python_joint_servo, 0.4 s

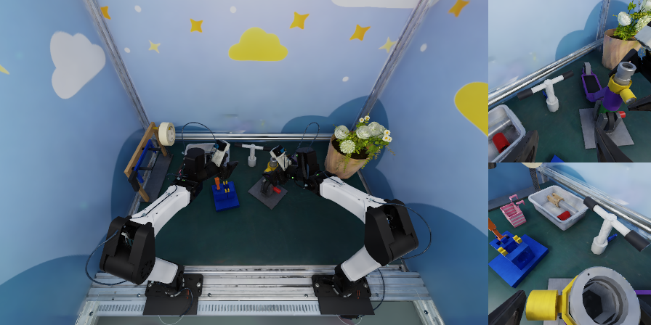R joints 23 92 62 -3 -23 -14, 403 -66 197, 58 66 -49, 75 -66 0, 89. L joints -17 82 54 10 25 7, 402 106 254, 70 -66 -27, -68 -73 0, 57. Camera -142 54 870, 65 0 -76, 0 -100 0
right.servo_j([0.394, 1.598, 1.088, -0.051, -0.397, -0.236])
right.gripper.move(0.089)
left.servo_j([-0.298, 1.434, 0.951, 0.169, 0.442, 0.124])
left.gripper.move(0.057)

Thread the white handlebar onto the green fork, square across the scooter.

right.servo_j([0.382, 1.568, 1.074, -0.068, -0.410, -0.241])
right.gripper.move(0.090)
left.servo_j([-0.320, 1.475, 0.963, 0.196, 0.395, 0.112])
left.gripper.move(0.058)
